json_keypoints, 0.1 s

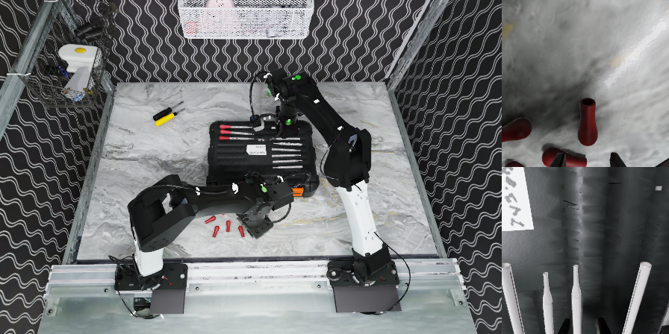R 436 -97 105, 7 -1 -100, 100 -1 7, 17. L 137 13 36, 0 2 -100, -80 -60 -1, 28. Camera -148 40 944, 48 -2 -88, -2 -100 2
{"right": {"points": [427.3, -96.0, 224.8, 417.5, -96.5, 103.8, 454.2, -97.0, 106.4]}, "left": {"points": [137.5, 11.3, 156.4, 118.3, -0.8, 36.2, 156.4, 27.7, 36.6]}}

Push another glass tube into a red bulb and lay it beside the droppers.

{"right": {"points": [424.6, -95.8, 220.5, 412.8, -96.6, 99.7, 449.3, -97.2, 101.7]}, "left": {"points": [137.8, 11.1, 142.7, 118.8, -1.3, 22.5, 157.0, 27.2, 22.9]}}
